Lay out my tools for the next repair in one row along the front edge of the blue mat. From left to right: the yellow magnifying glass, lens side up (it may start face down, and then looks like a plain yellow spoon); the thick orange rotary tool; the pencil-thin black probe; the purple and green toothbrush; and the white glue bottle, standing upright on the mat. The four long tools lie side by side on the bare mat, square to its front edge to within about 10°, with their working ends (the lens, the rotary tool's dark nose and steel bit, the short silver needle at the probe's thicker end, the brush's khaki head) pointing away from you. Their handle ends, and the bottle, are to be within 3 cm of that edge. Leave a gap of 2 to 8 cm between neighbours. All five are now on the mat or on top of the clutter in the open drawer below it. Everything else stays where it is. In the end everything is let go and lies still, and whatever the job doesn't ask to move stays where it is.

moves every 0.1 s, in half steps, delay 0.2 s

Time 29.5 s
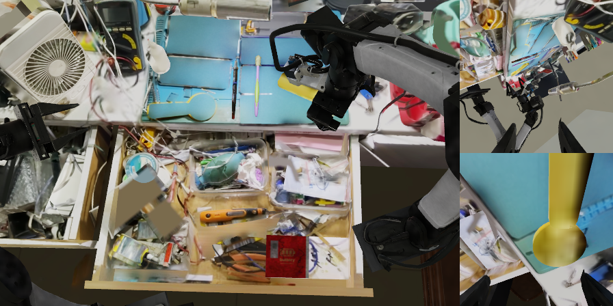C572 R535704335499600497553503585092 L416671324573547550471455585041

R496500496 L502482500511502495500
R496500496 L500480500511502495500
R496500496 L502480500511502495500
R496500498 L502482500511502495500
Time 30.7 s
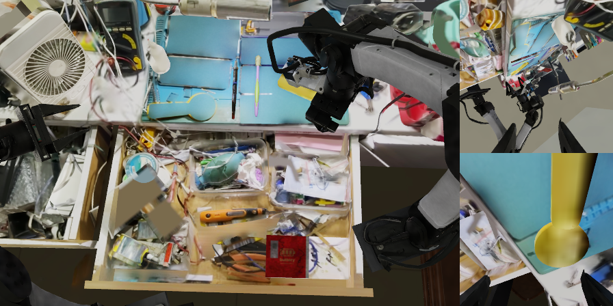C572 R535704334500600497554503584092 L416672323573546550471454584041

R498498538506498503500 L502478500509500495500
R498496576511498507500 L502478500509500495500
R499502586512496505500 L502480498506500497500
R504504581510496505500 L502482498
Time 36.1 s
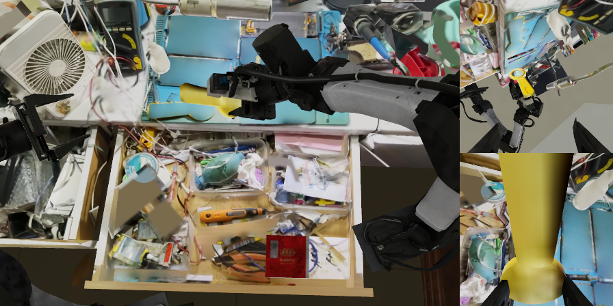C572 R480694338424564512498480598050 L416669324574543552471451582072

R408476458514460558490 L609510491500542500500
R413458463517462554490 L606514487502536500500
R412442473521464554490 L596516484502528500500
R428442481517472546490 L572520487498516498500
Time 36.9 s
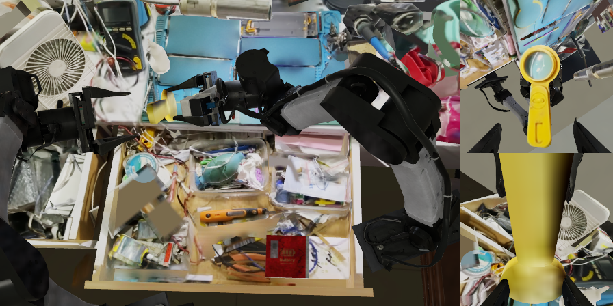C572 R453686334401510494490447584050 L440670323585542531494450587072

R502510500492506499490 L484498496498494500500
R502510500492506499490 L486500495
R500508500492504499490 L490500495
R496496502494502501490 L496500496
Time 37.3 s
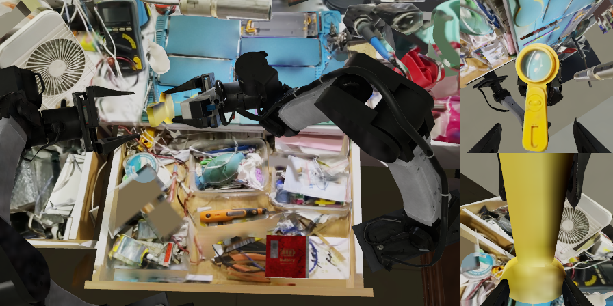C572 R453687333401509493489447584050 L441670324585542531493451587072

R494492501 L499500494
R494492499 L499500494
R494492499 L499500494
R494492499 L499500494
R494492499 L499500494
R494492499 L499500494
R496492500 L499500494
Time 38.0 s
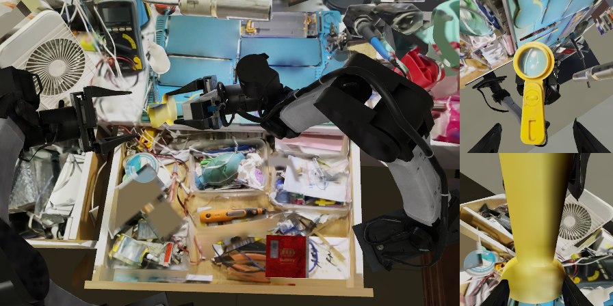C572 R453688333401510493489449585050 L440670324585542532492451587072

R496492502 L499502494
R498492502 L501504494
R498492502 L501506494
R498492502 L501506494
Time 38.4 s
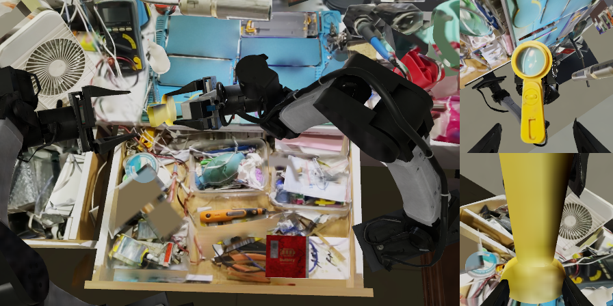C572 R453688332401510494489450586050 L440670324585542532492450586072

R498496502 L521524492492498503500
R500500500500500500490 L543542490487498507500
L549546491481496506500
L553546491479496504500
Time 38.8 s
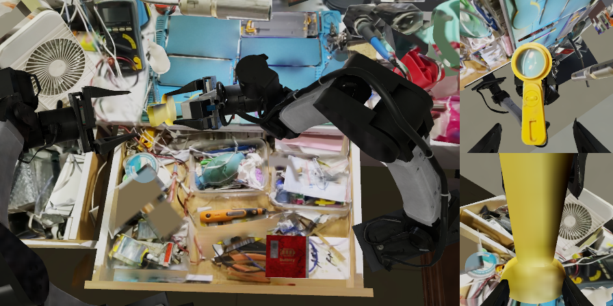C572 R453688333401509494490450586050 L441671324584542534492449586072

L540542498482494502500
L536538498484492502500
L534548501480494502500
L532558501476496500500
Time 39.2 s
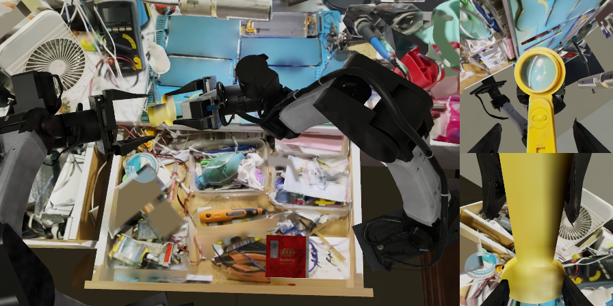C572 R453688333401509494490450586050 L448676324583545533491451587072

L526554501480496500500
L522552500482496502500
L510524503490498499500
L497494510502500496500
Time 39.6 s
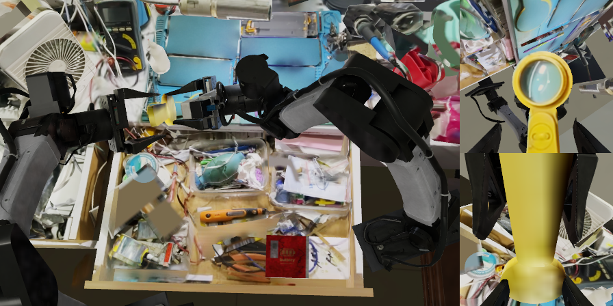C572 R453688333401509494490450586050 L452678326583545534490453588072

L495494510
L499496508
L499498510
L499498510
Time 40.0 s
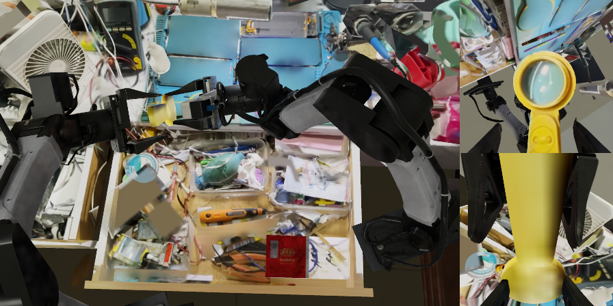C572 R453688333401510494490450586050 L452678326583544533489455588072

L499500510
L499500510
L499500510
L499500510
L499500510
L499500510
L499502508
L500506504
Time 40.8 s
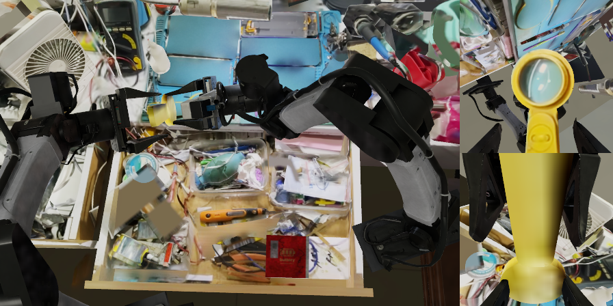C572 R453688333401510494490451586050 L452677326583544534489454588072

L500508502
L500508502
L500506502
L500504502
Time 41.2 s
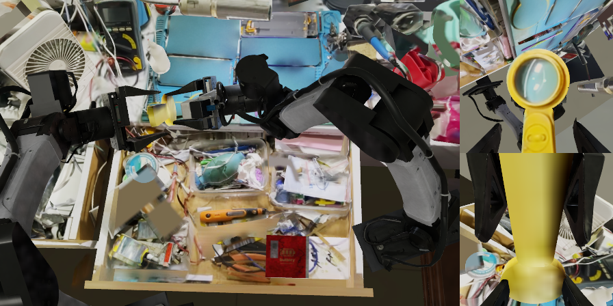C572 R453688333401510494490451586050 L452677327584543534489453587072

L500504500
L500504500
L500506500
L500504500
L500504500
L500504500
L500504500
L500504500
L500502500498500500460
L500500500498500500460
L500500500500500500460
L500500498498500500460
L500500498498500500460
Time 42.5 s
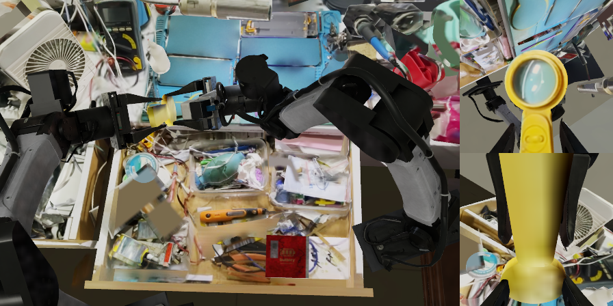C572 R453688332401510493489451586050 L452677327584543534489453587044

L500500500498500500460
hold
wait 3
R500500500500500500539
R500500500500500500539
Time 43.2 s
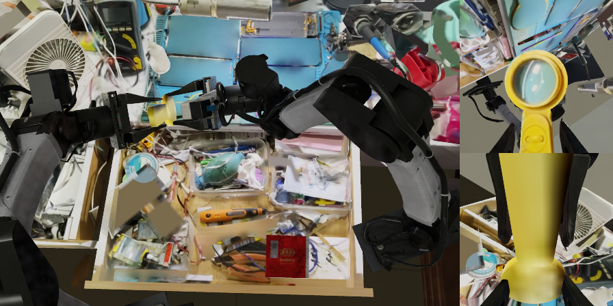C572 R453688332401510493489451586050 L452677327584543534489453587044

R500500500500500500530
L500498500
R527470507510496505500 L486494501
R553440513517494512500 L472492503498498500490
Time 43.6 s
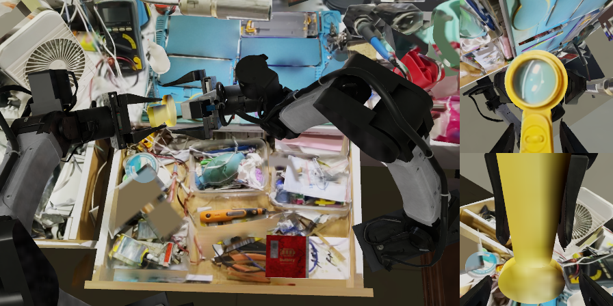C572 R453688332401510494490451586088 L452678327584543533489453588044

R570446525504508504500 L438502482500490500490
R574454540490524499500 L414512457502482500490
R520444538476540500500 L395520447508474501490
R465430543468554503500 L391518443514468501490
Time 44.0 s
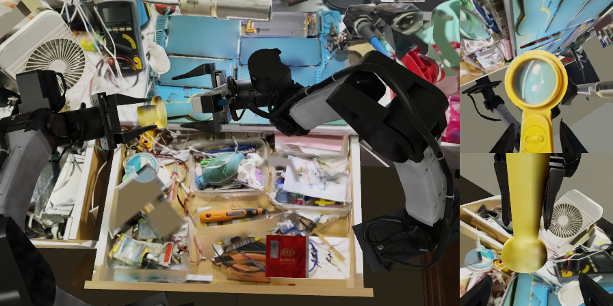C572 R460685335400509496492449586088 L445678326582545536484457589044

R446428559459570504500 L403510446516468504490
R441422570457580508500 L413508447512470501490
R449462589453590505500 L439506452508476499490
R454502600451596503500 L456506461506482499490
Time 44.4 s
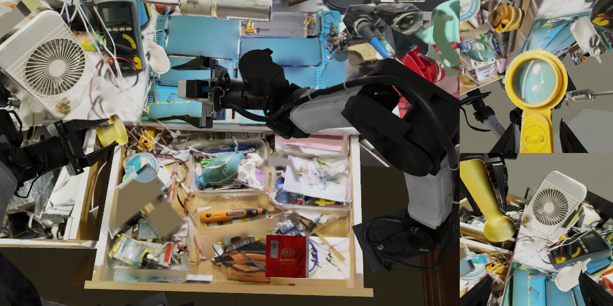C572 R455681339403517518511466593088 L424683319571545553467455583044

R462512613453594505500 L481500470506492499490
R475520624453590507500 L496494478506496501490
R502510637465574512500 L506494484506500499490
R518498643478560518500 L509496491
